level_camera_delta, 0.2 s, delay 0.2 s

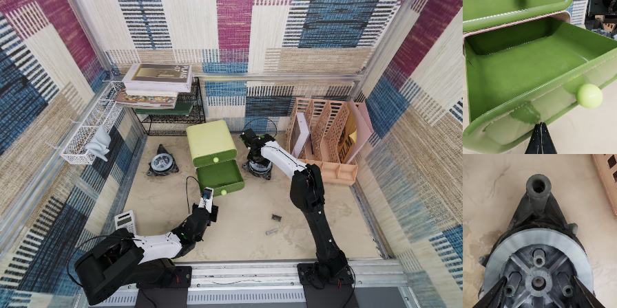R 148 807 595, 23 89 39, 87 -1 -50, 63. L -88 786 373, 23 34 91, 96 5 -26, 0. Camera 884, 0 79 62, 100 0 0

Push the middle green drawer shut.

R500509500500499500459 L482480599511479494500
